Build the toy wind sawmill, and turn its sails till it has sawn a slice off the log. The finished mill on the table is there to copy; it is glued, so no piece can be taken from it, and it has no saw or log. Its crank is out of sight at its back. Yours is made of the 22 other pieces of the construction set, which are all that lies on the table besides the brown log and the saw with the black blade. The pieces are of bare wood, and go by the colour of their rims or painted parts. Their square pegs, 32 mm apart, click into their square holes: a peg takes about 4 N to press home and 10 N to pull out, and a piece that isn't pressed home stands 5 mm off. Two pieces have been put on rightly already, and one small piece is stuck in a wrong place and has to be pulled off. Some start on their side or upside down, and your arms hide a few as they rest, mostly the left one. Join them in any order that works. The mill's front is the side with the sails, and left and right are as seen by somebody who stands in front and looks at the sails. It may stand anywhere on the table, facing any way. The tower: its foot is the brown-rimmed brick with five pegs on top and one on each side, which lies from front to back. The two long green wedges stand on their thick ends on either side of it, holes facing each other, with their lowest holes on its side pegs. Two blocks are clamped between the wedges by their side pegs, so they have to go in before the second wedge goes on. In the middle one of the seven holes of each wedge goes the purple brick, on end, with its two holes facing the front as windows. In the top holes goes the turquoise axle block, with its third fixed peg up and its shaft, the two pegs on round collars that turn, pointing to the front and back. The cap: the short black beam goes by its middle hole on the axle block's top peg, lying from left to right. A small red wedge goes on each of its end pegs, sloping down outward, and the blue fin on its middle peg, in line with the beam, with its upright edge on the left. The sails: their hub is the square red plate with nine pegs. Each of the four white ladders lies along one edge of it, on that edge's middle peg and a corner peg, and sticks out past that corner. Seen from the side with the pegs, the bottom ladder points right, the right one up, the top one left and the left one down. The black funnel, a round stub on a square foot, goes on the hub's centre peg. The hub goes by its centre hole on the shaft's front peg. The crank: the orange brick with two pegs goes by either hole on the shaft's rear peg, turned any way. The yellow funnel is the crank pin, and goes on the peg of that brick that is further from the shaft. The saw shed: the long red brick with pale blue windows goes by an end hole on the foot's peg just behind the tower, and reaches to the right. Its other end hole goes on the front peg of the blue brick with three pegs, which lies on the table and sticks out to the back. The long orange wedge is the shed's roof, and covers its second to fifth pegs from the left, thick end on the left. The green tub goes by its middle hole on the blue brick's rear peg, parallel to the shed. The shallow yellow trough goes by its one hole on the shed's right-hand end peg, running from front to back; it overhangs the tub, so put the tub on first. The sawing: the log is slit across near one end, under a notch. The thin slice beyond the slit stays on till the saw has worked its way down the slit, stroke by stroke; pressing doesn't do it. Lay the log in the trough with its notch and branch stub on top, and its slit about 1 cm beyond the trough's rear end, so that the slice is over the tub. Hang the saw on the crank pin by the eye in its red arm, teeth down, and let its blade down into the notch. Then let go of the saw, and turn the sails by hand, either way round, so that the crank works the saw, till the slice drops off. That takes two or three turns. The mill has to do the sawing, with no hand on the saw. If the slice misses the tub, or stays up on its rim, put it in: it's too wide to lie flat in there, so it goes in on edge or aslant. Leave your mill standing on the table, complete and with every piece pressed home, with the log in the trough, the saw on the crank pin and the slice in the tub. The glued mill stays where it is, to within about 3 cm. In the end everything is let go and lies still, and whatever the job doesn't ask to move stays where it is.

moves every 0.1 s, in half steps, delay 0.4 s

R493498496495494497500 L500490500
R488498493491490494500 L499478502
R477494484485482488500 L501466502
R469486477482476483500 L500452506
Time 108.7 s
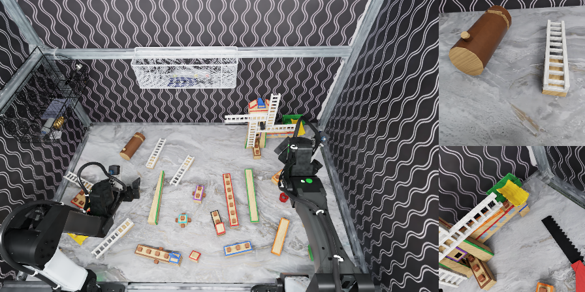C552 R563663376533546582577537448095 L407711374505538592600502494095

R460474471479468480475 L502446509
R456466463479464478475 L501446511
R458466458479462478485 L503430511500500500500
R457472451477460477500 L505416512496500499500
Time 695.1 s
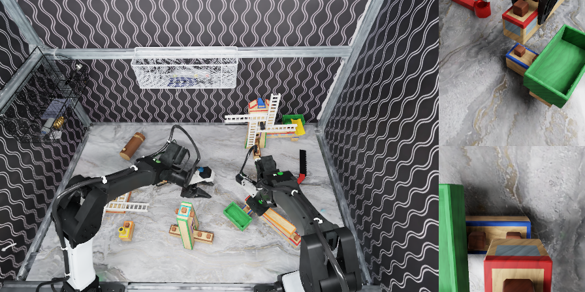C552 R528707343482597519571499571032 L490700355582556489486501401045

L501496498
L500496500
hold
hold
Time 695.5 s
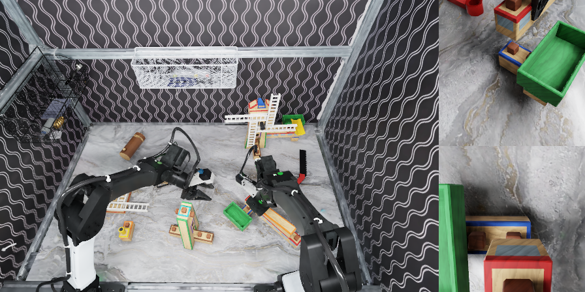C552 R528707343482597519571499571032 L490703354583554485483498401045

hold
hold
L501496502
L501496502
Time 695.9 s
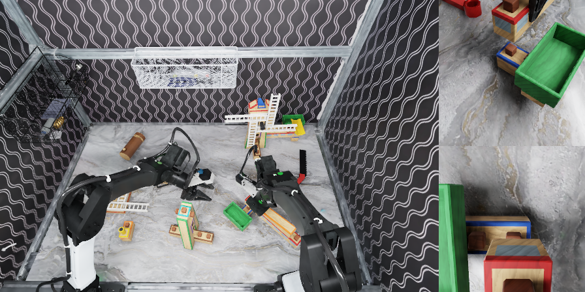C552 R528707343482597519571499571032 L490703353583554484483498401045

L501496502
R499506502 L501496502
R497512503502500499490 L501496502
R498512501 L501496502
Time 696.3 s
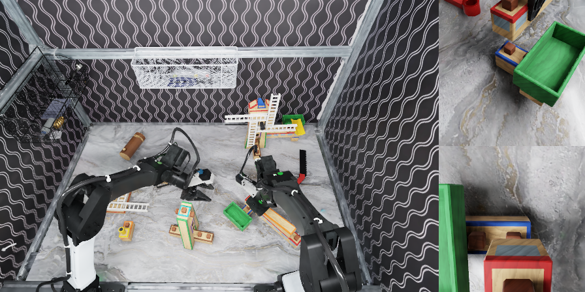C552 R528707343482597519571499571032 L490703353582554484483497402045

R498516501 L501496502
R499518502
R501520502
R501522502
R503520503
R503516503
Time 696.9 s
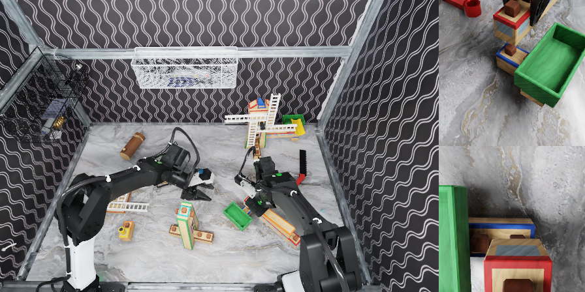C552 R527708342482597519570499572032 L490702353583554484483497401045

R503514503
R503512503
R503512503
R502512501
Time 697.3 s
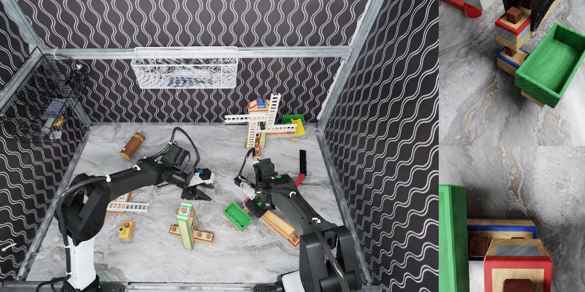C552 R527710342482596520570499572032 L490702354583554484483497401045

R504512501
R502510501
R502508501
R502506501
